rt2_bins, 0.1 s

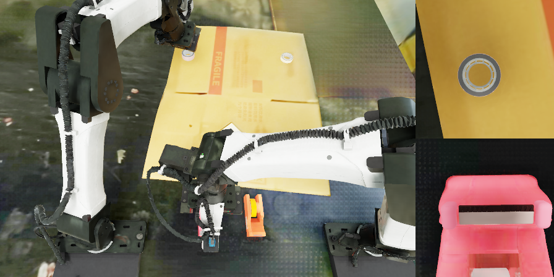R 64 61 22, -21 2 -98, 1 100 2, 87. L 538 151 110, 46 -15 -88, -29 -96 1, 77. Camera -38 75 596, 46 -1 -89, 1 -100 2

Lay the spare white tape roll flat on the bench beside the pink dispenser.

0 130 128 143 128 128 126 20 128 128 128 128 128 128 44
